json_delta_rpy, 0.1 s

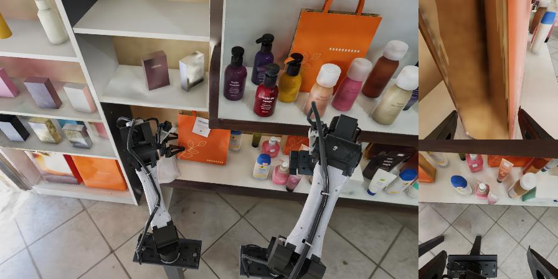R 191 -225 312, 49 -2 -87, 1 -100 3, 92. L 430 215 77, 34 -90 -28, -93 -36 2, 67. Camera -287 19 955, 65 7 -76, 11 -99 1

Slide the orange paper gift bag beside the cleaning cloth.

{"left": {"position": {"x": 9.6, "y": 0.7, "z": -0.2}, "grip": 0.70}}
